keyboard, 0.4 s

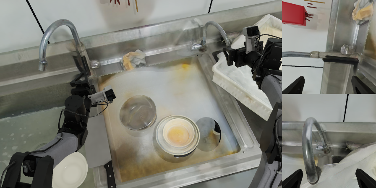R 360 713 668, -30 34 89, 95 1 31, 92. L -219 750 538, 4 9 100, 16 98 -9, 83. Camera 988, -2 84 54, 100 2 0

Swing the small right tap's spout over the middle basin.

R> a4 f4 w8 x1
